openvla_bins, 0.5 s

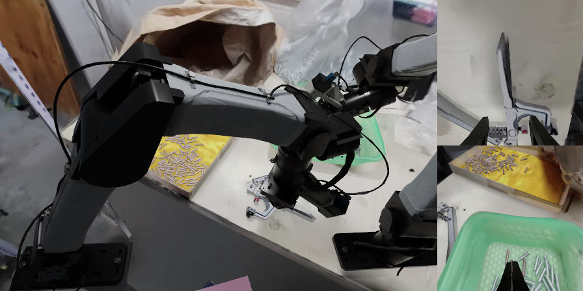R 214 -57 650, -82 33 46, 3 -78 62, 3. L 136 110 561, 6 60 80, -54 69 -48, 44. Camera 554, 1 -62 -79

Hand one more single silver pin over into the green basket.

128 128 128 128 128 128 0 140 131 126 127 120 119 122
